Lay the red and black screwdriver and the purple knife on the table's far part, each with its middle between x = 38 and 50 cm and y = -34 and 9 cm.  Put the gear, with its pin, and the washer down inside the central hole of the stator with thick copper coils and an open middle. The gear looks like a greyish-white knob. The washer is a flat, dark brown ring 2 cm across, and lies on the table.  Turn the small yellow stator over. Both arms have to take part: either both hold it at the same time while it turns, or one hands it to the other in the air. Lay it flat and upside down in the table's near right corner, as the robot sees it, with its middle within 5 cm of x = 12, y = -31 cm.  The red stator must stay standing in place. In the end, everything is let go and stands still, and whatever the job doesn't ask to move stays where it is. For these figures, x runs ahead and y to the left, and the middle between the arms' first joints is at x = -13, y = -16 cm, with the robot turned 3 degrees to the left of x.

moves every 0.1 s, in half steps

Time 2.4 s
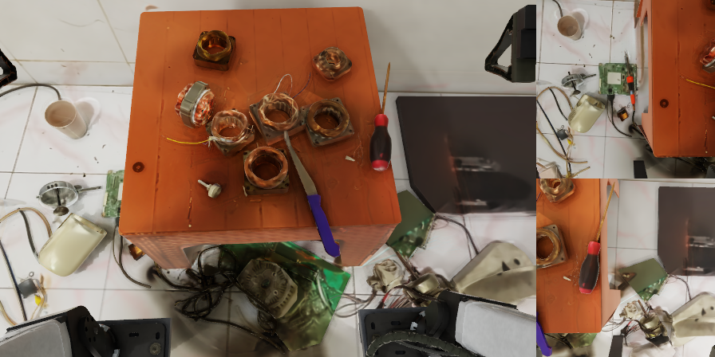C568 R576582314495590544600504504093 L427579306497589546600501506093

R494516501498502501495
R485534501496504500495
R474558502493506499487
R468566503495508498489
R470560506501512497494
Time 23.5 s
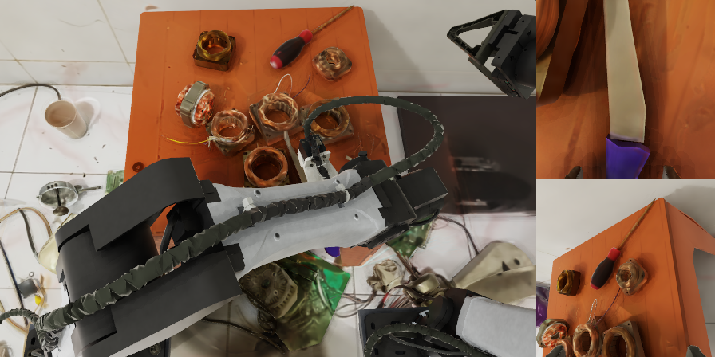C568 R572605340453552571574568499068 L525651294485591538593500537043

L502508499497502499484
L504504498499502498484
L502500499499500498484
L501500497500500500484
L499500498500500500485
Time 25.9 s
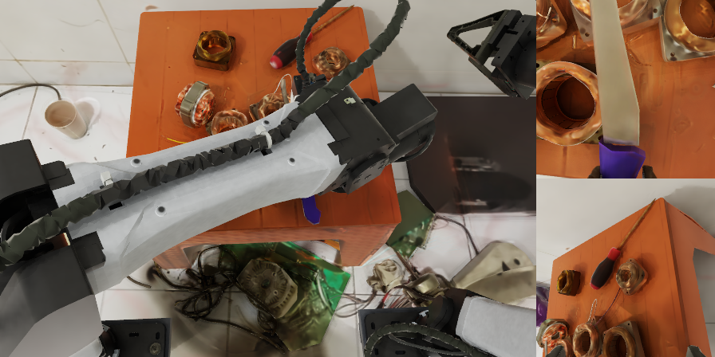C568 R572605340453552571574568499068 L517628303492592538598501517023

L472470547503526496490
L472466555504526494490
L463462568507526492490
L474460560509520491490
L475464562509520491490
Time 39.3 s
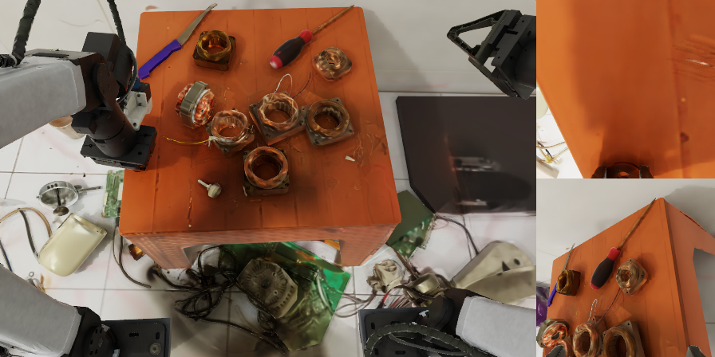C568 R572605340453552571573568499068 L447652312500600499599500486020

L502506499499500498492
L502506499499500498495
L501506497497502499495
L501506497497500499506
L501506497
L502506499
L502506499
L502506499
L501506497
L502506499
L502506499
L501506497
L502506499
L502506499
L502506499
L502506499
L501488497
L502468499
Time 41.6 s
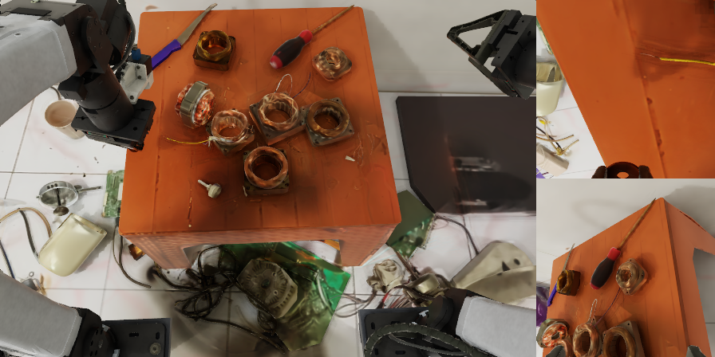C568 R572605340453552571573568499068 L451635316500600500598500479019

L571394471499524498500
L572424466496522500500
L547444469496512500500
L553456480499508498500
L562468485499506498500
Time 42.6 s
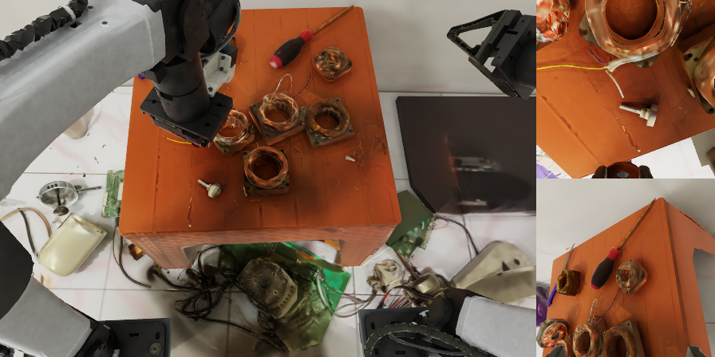C568 R572605340453552571573568499068 L480625311500600497591499458019

L564488494
L563488495502504499500
L559486497504502498500
L563484500504504498500
L559486497
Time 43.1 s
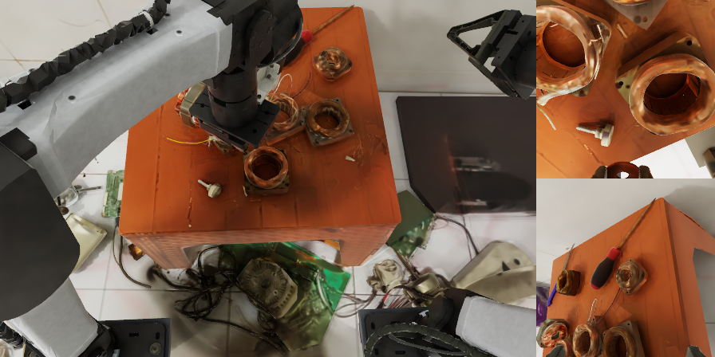C568 R572605340453552571573568499068 L494627310499600497588499453019

L541484497504502498500
L526490498
L519492497502500499500
L521496501
L521496503
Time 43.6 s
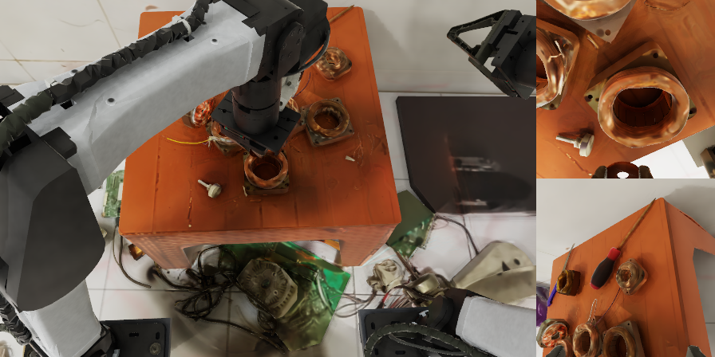C568 R572605340453552571573568499068 L499628309498600497587500451019

L520494504
L519490506506502495500
L520490508506502495500
L521492507506502495500
L516490505
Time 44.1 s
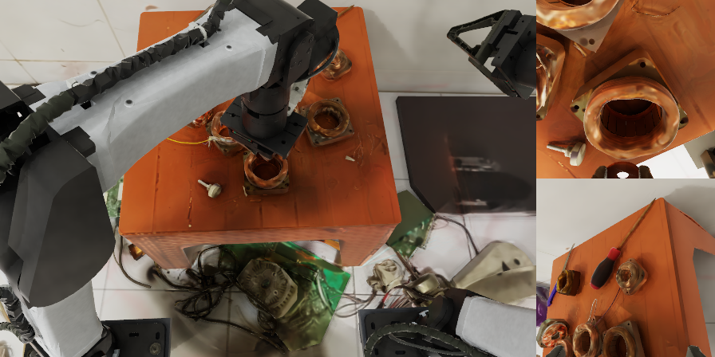C568 R572605340453552571573568499068 L502631309498600497587500450019

L512486505
L508482507
L505482506
L505482506
L504484504
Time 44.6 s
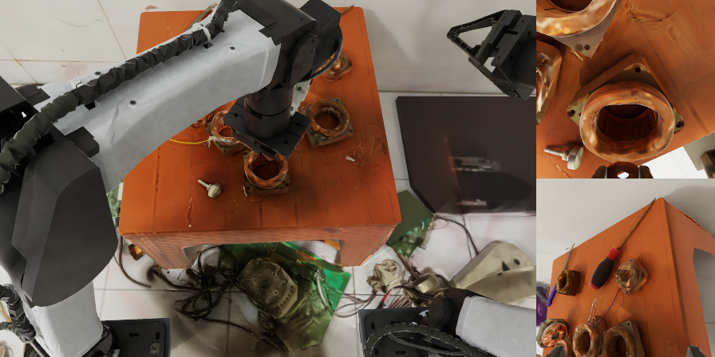C568 R572605340453552571573568499068 L503631310499600497587500450019

L504486503
L501488502
L500490500
L500490500
L499492498
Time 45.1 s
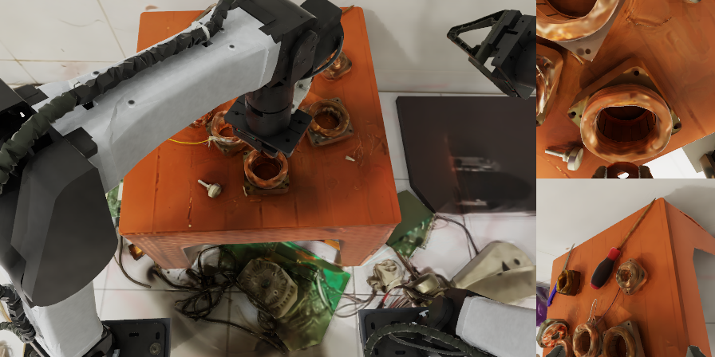C568 R572605340453552571573568499068 L504630310500600498587499450019

L499492498
L499492498
L499492498
L499494498
hold
hold
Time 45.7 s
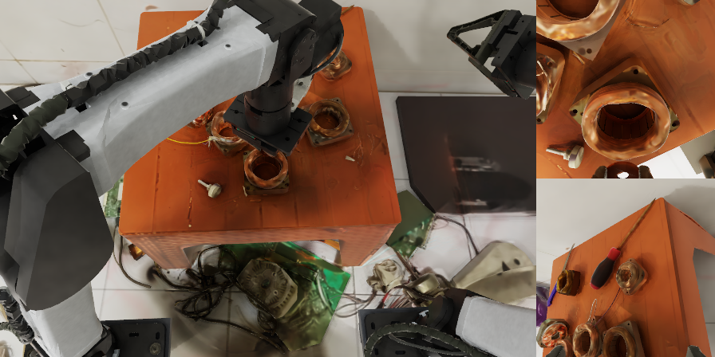C568 R572605340453552571573568499068 L504629310500600499587499450019

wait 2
L502516499
L504530498
L503544496499500503500
L503556496
L503546501
L504544503
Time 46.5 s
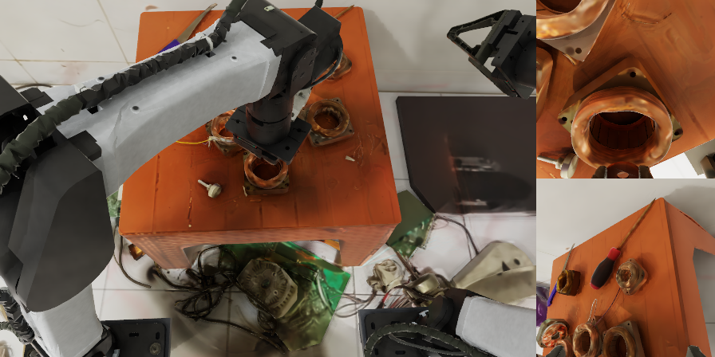C568 R572605340453552571573568499068 L504633309500600499586499450019

L502544504
L500542500
L498542501
L500542500
L497544499
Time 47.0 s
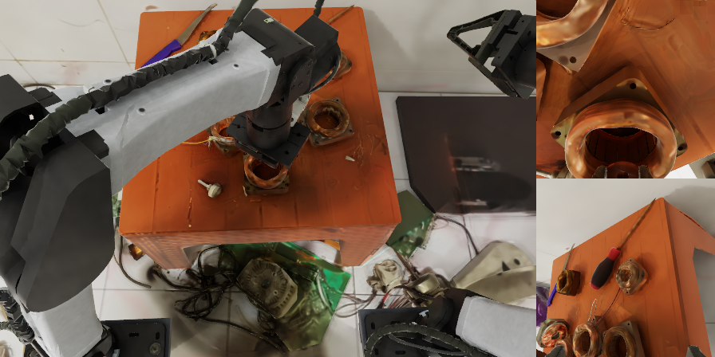C568 R572605340453552571573568499068 L504637309501600499587499450019

L497544499
L497542499
L497544499
L497542499
L497536499
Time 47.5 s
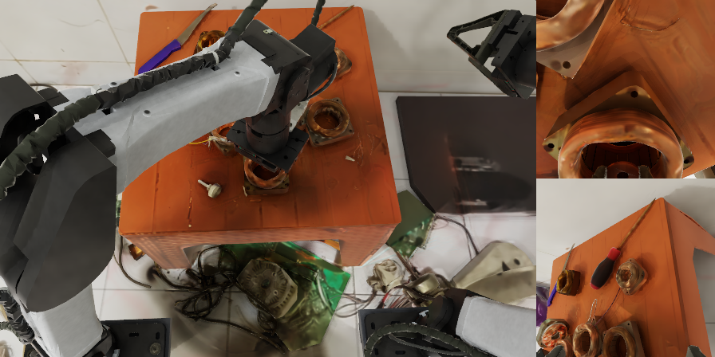C568 R572605340453552571573568499068 L504640309501600500587499450019

L497532499
L496532497496500504500
L496532496496500504500
L496532496494500505514
L496528496496500504505
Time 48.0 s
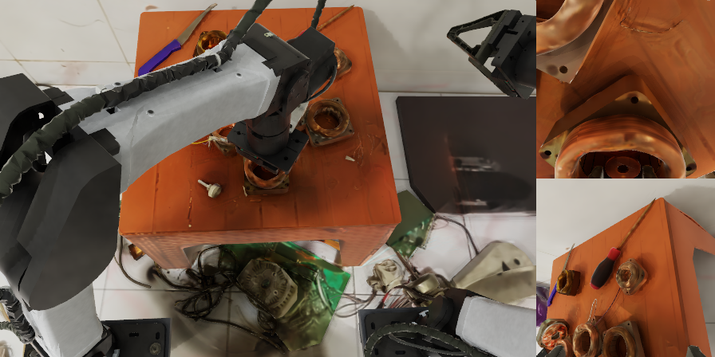C568 R572605340453552571573568499068 L504642309501600499587499450026

L496522497
L497510499499500503495
hold
hold
hold
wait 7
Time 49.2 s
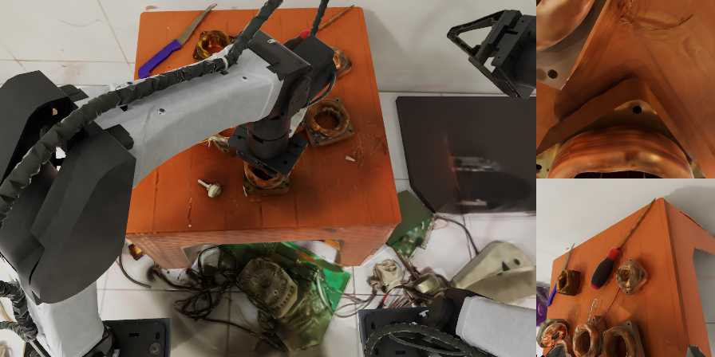C568 R572605340453552571573568499068 L504644308499600498587500450024

hold
hold
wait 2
L499484498
L499468498
L500448500
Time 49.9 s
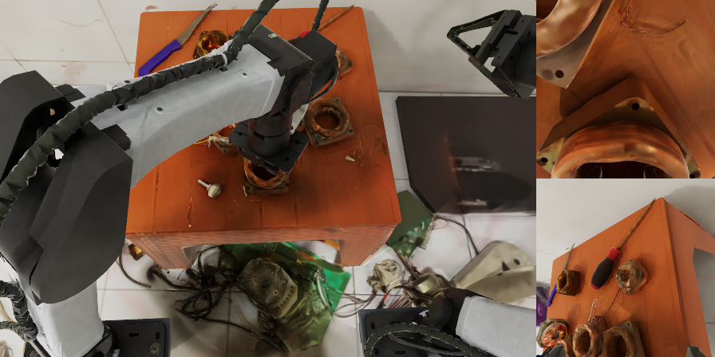C568 R572605340453552571573568499068 L504641309500600499587500450024

L498436496499500498500
L474434488498504487500
L452436480497506477500
L427442472497510472500
L415448473500510473500
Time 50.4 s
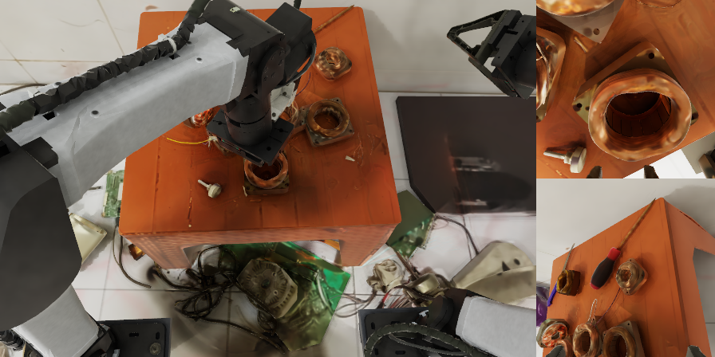C568 R572605340453552571573568499068 L499633308505600498586495450024

L418462474501512475500
L452478480501512479500
L458482483501514479500
L460482482502514477500
L453482479502512477500
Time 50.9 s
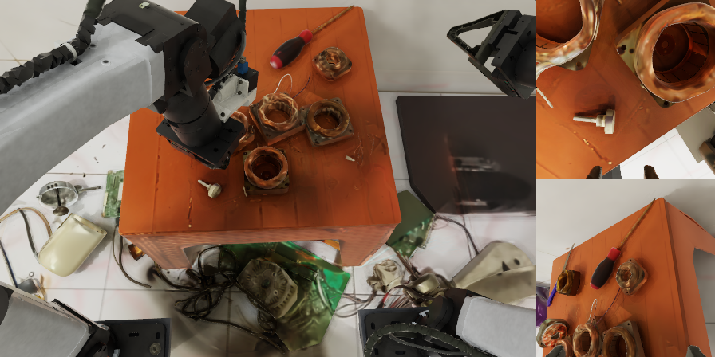C568 R572605340453552571573568499068 L484628304515599496584485448024

L456480484504510478500
L469480487505512479500
L484488486503512483500
L493498486502510486500
L497506486503508487500
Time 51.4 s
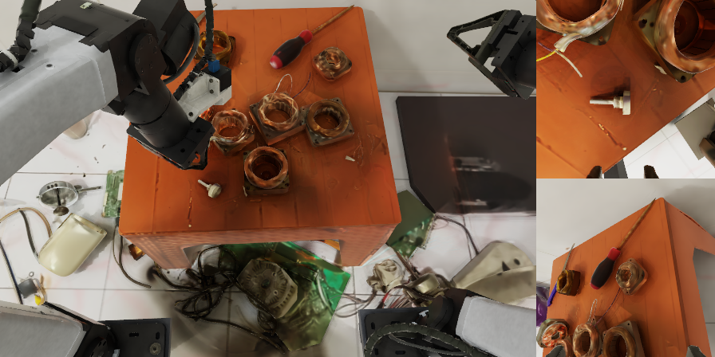C568 R572605340453552571573568499068 L478627303521598496581480446024

L497508486503508487500
L498508492504506487500
L498506496506506486500
L498506496507504487500
L501502497507504487500
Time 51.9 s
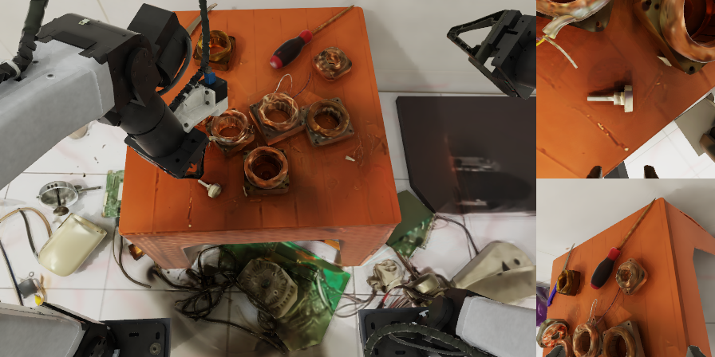C568 R572605340453552571573568499068 L476631302523597494580477445024

L504496498507504487500
L504492500508504489500
L504490498506502490500
L504490498506502490500
L504490498504502491500
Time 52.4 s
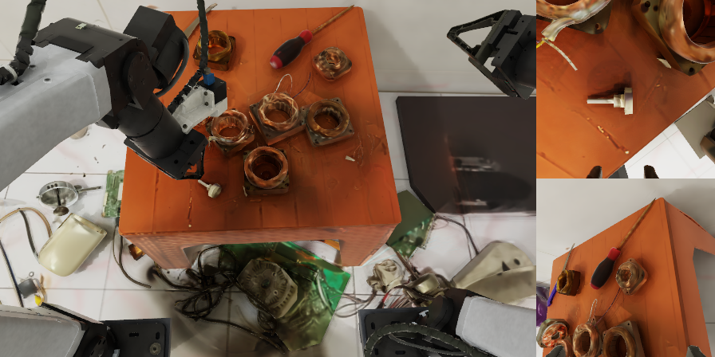C568 R572605340453552571573568499068 L476631302525597495580477444024

L504492498505502493500
L504496498502502495500
hold
hold
hold
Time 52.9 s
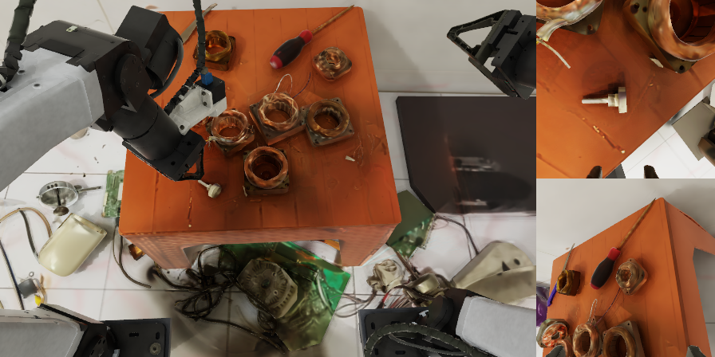C568 R572605340453552571573568499068 L476630301528596496578475443024

hold
hold
L506516504500498500500
L513530504500494500500
L518542504500494500500
L521546505500494500500
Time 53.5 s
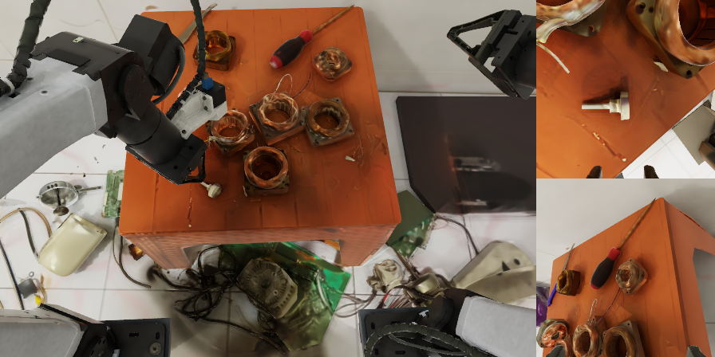C568 R572605340453552571573568499068 L477633301529596497579475444024

L523548506
L521550507
L518548504
L515542504
L513536503
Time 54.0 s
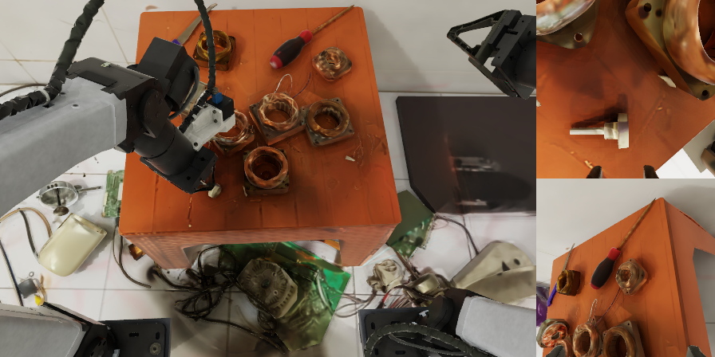C568 R572605340453552571573568499068 L479641301529596497579475444024

L513530503
L511528504
L510528502
L507528501
L508530498
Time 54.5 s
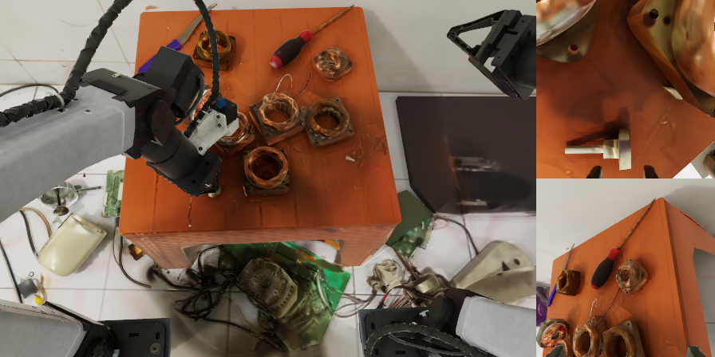C568 R572605340453552571573568499068 L480645301529596498579475444024

L506524499
L506518499
L504512500
L504512498
L503512496
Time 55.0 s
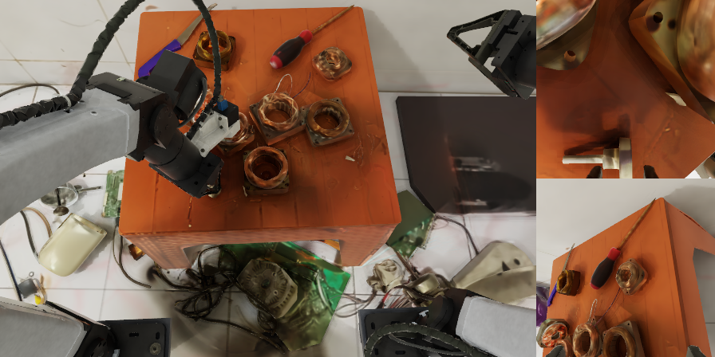C568 R572605340453552571573568499068 L481646301529596498579475444024

L503510496497498504495
L501506497497498504495
L497504499499498503492
L496502500499500503492
L496500502501500502492
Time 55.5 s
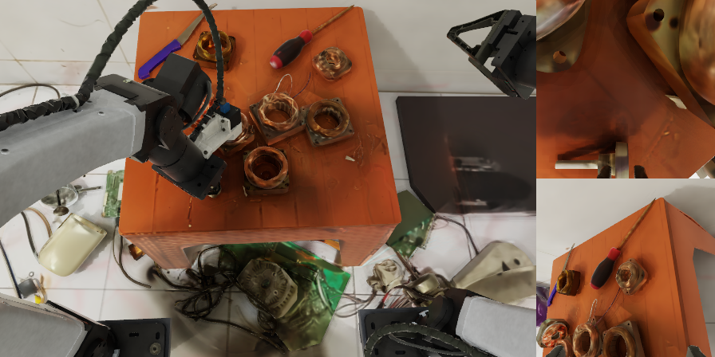C568 R572605340453552571573568499068 L482647301529596497580475445013

L498500501501500502494
L498500501501500502495
L498500501500500500495
L500500500500500500495
L500500500500500500495
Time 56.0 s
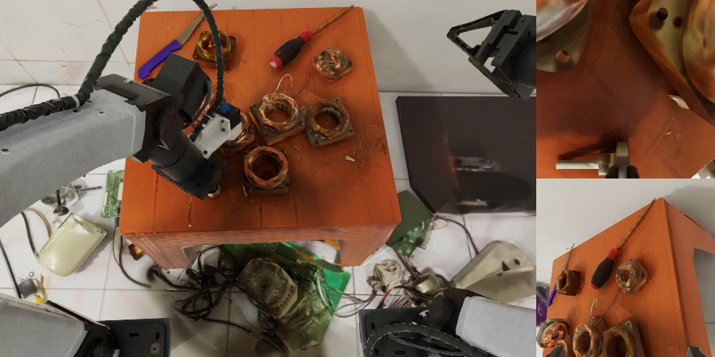C568 R572605340453552571573568499068 L481647301528596497580475445006

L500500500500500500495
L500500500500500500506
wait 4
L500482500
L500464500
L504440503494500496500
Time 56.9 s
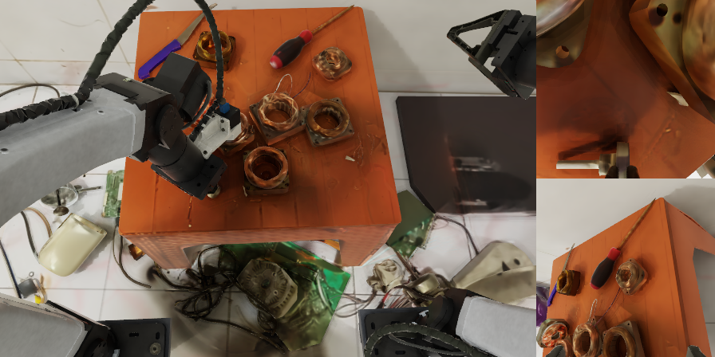C568 R572605340453552571573568499068 L481646301527596496580475446006

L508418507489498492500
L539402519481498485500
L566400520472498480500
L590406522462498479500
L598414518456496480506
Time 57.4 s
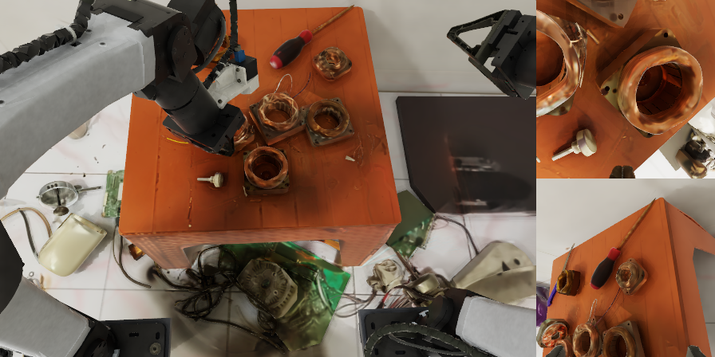C568 R572605340453552571573568499068 L489631310534594492579467448002

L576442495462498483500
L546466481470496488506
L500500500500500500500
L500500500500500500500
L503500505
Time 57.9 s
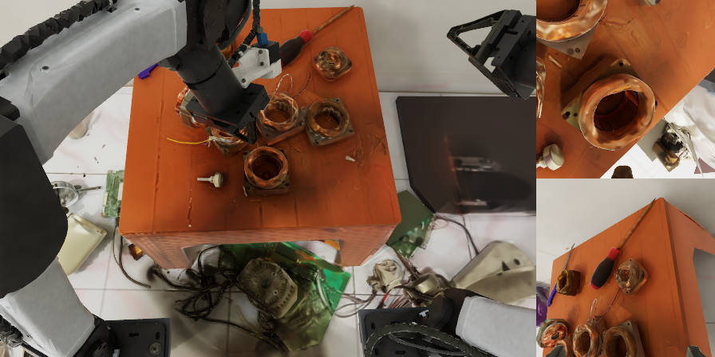C568 R572605340453552571573568499068 L498626312538591482577458452000

L504496500
L503494501
L503494501
L503494501
L503494501
L503496501
L503496501
R488504495500494496500 L489496514504496500500
R479506490501488493500 L476496528505492502500
R464512482503482487495 L457496548511488504500
R452516475503476483495 L440498568515484508500
R447518471504474480500 L432502574516482510500
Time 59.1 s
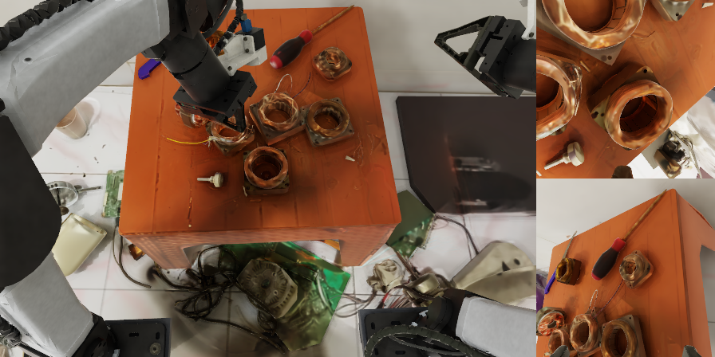C568 R567606339449553567576564507063 L493625318539591488581460456000

R447518466504474478495 L432506574517484512500
R449518465506474477495 L434508574517486512500
R451520464505472475500 L432508574517486512500
R466518472504480480500 L447508558514490511500
R466518472504480480495 L447506558514488511500
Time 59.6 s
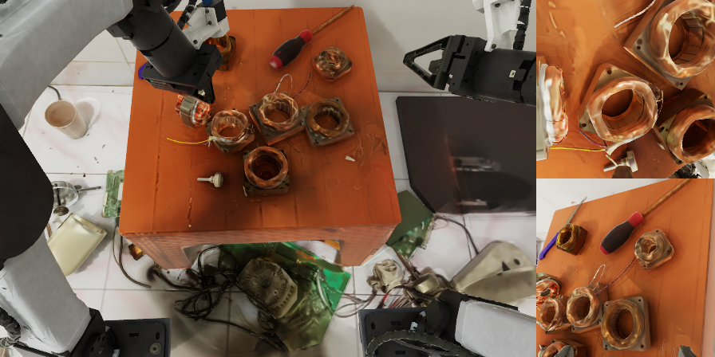C568 R558608335444557560581554523058 L481625330534594499587468463000

R462520470504478480495 L444506562514488511500
R453520465503474479500 L435506575517484512500
R466516472503480483500 L444506562514488511500
R468518471502482481500 L444506562514488511500
R464520469504480480500 L442504563517488512500
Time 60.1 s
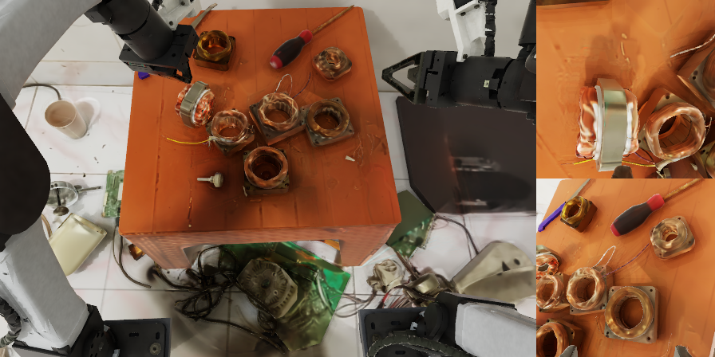C568 R550611331442561554582545536054 L471626340530595508592474469000

R453522465504476478500 L435504575519484511500
R467518470502482481500 L444506562514486511500
R461522468504478478492 L461504542511492508500
R450526463504470473492 L482504522507498505500
R432530454506462468491 L491502513504498504500
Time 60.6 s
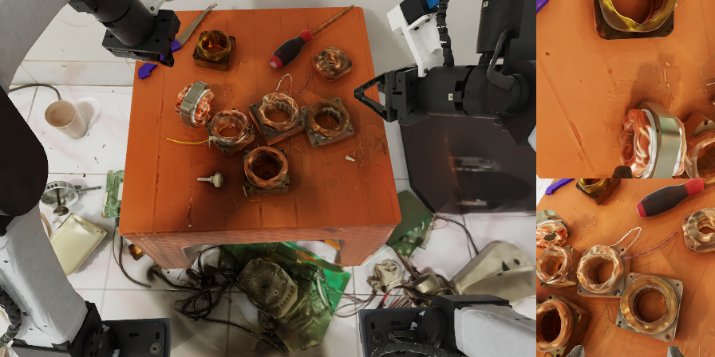C568 R539613327441567545578534553046 L464626348526595515594479474000

R429532453507460465495 L493502513504500504500
R435532455509462464500 L495502512
R437534455508462462500 L493502513
R438536457508462462500 L496502511
R440536461508462462500 L497502508
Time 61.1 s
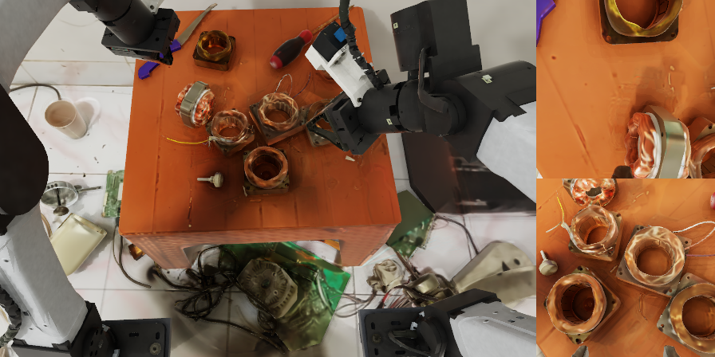C568 R521618317443576532563516576042 L463626349524596517595481474000

R440534465510462462500 L497502504
R438526471511462463500
R437522473512462462500
R437524473512462462500
R440526470512462462500
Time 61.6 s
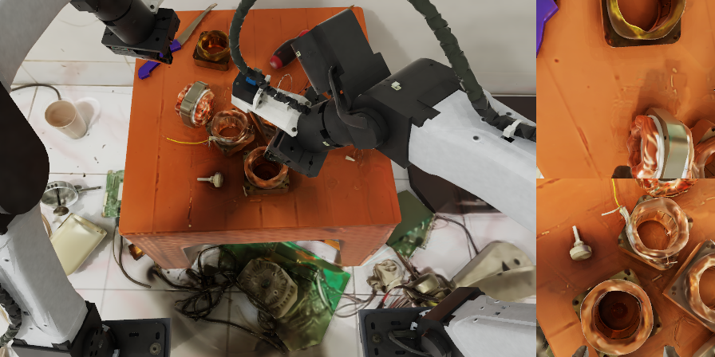C568 R505623310452585521540500592042 L463627349524596517595481474000

R443526471511464463500
R467518483508476471500
R473516487507480474500
R477516485508480476500
R472516485506480477500
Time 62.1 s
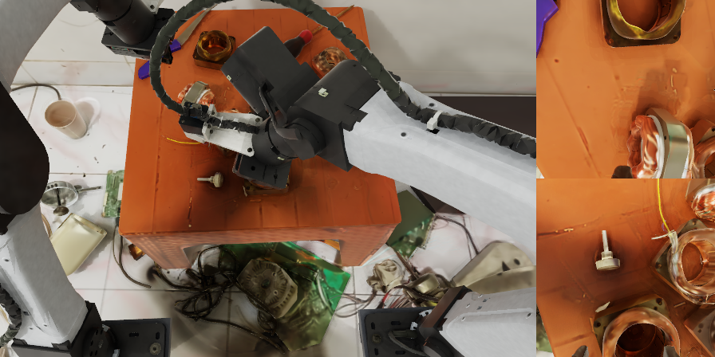C568 R495627306461590518521490597042 L463627349524596517595481474000

R473516482505482479500
R486518494504490485500
R496520500503494487500
R497520504502496490500
R495520503503496492500
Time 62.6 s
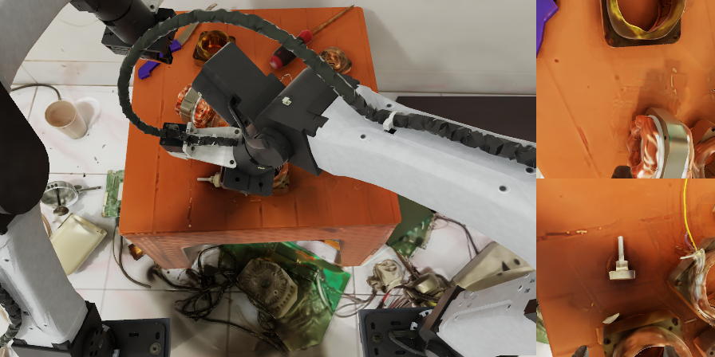C568 R491631304466593516513488598042 L463627349524596517595481474000

R490516503504496494500
R488514504503496496500
R487516506
R492512506
R493508504
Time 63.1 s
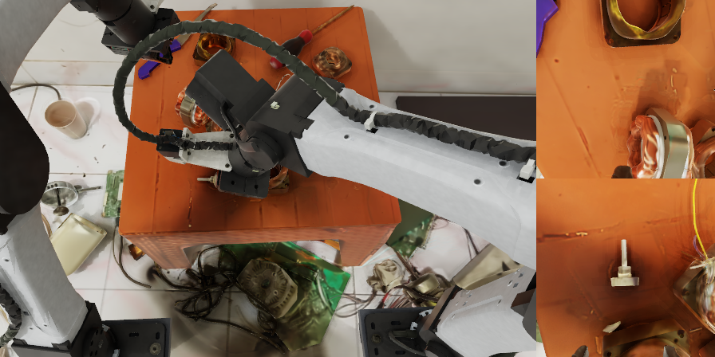C568 R490633304467593516512488599042 L463627349524596517595481474000

R495504503
R496504502
R498504501
R498504501
hold
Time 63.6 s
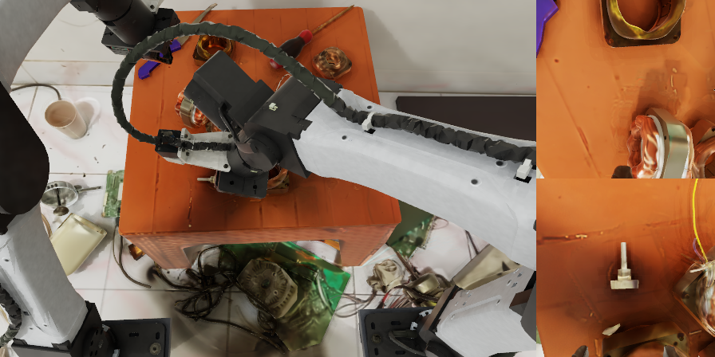C568 R489633304467593516511487599042 L463627349524596517595481474000

hold
hold
R499496503
R499496503
hold
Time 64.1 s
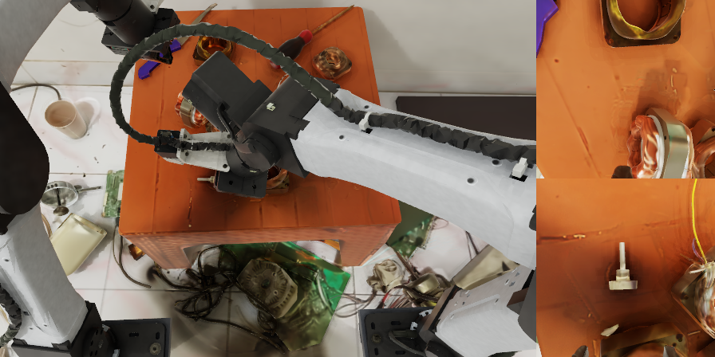C568 R489633304468593517511486598042 L463627349524596517595481474000

hold
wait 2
R492514502501498497500
R483528506501496497500
R479536508501494497500
R478534509
